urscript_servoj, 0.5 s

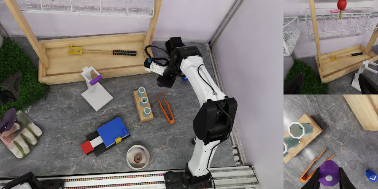R joints 10 118 106 -71 -9 -52, 416 -210 122, 10 17 -98, 87 -49 1, 30. L joints 25 53 53 -11 39 8, 326 333 346, 95 -25 -17, -25 -97 -1, 90. Camera 5 -6 865, 42 -13 -90, -6 -99 11
servoj([0.1772, 2.0565, 1.8516, -1.2392, -0.1572, -0.9040]) # right
rq_move(169) # right
servoj([0.4342, 0.9293, 0.9189, -0.1966, 0.6752, 0.1449]) # left
rq_move(2) # left

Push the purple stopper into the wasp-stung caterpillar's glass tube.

servoj([0.3189, 1.8186, 1.6480, -1.2871, -0.1794, -1.0380]) # right
rq_move(200) # right
rq_move(0) # left
